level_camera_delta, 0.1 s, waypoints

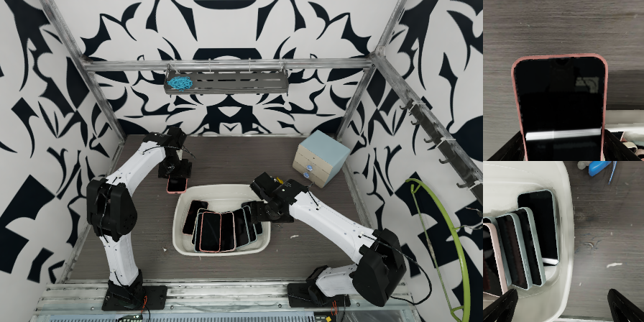R 99 748 352, -4 97 24, 100 3 4, 90. L -253 758 530, -5 98 17, 100 5 2, 75. Camera 885, 0 78 63, 100 0 0

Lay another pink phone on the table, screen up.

R438499494499502507501 L472497543506506498485
